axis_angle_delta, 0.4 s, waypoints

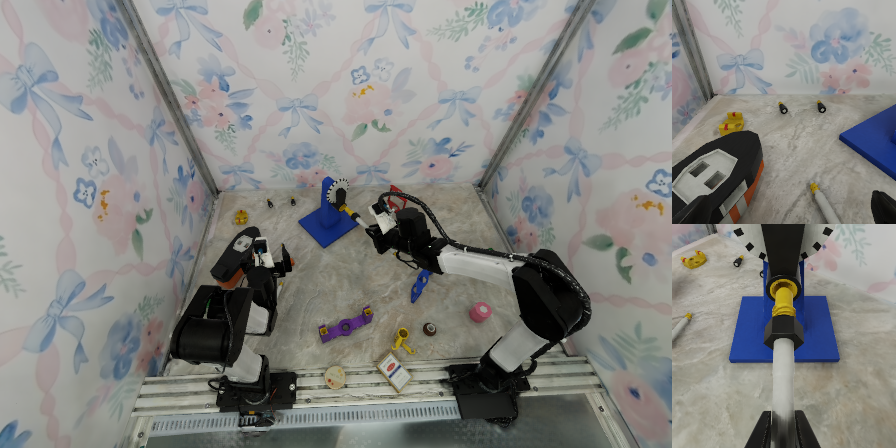R 401 -25 163, 69 53 -48, 61 -80 -1, 13. L 359 300 131, 98 11 -14, 11 -99 -2, 93. Camera -123 113 859, 62 -3 -78, -5 -100 1

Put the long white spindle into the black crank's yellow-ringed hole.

right position: 0.3 0.2 -0.9; rotation: -0.66 0.69 0.29 1.7; gripper: 0.0
left position: 0.0 0.0 0.0
